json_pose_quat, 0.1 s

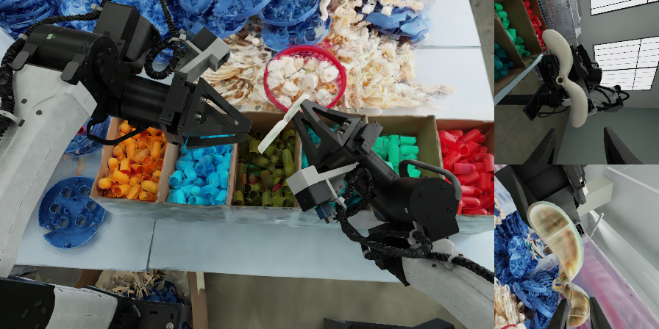R 304 -37 357, 56 77 32, 13 -46 88, 21. L 259 46 384, -15 -97 -20, -18 -18 97, 45. Camera 60 1 777, 36 7 -93, 9 -99 -4
{"right": {"position": [0.304, -0.037, 0.357], "rotation": [0.100, 0.283, 0.511, 0.805], "gripper": 0.021}, "left": {"position": [0.259, 0.046, 0.384], "rotation": [0.632, 0.767, -0.115, -0.001], "gripper": 0.045}}

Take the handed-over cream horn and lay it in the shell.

{"right": {"position": [0.304, -0.036, 0.355], "rotation": [0.095, 0.285, 0.512, 0.805], "gripper": 0.017}, "left": {"position": [0.260, 0.046, 0.384], "rotation": [0.631, 0.767, -0.118, 0.001], "gripper": 0.046}}
